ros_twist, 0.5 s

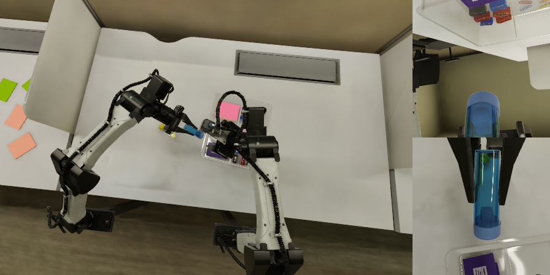R 347 -159 205, 17 65 -74, 96 -26 -1, 62. L 370 -84 185, -28 -84 -47, 92 -37 12, 22. Camera 199 -153 883, 21 2 -98, 11 -99 0

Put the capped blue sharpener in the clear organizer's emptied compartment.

right_twist: {linear: {x: 0.013, y: 0.018, z: -0.014}, angular: {x: 0.01, y: -0.02, z: -0.01}}
right_gripper: {position: 0.062}
left_twist: {linear: {x: 0.000, y: -0.001, z: 0.002}, angular: {x: 0.00, y: 0.00, z: 0.00}}
left_gripper: {position: 0.016}
